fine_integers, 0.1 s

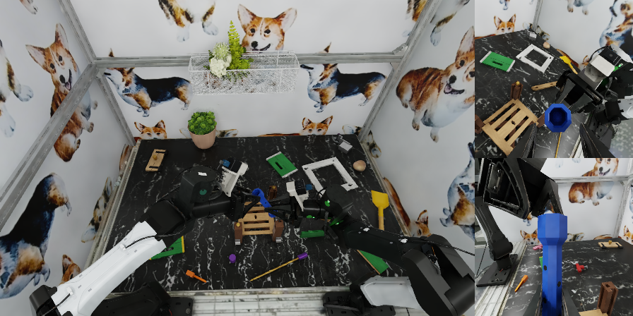R 223 -33 245, 8 100 3, 99 -8 -7, 18. L 220 21 314, 40 -82 -42, -74 -56 38, 44. Camera -130 61 891, 64 -1 -76, -3 -100 -1
22301,-3349,24451,-12761,-10972,-12313,1753,21973,2105,31374,20272,-7169,9851,4447

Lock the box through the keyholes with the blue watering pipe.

22301,-3349,24450,-12761,-10972,-12313,0,22373,1166,30698,20373,-7041,9849,4448
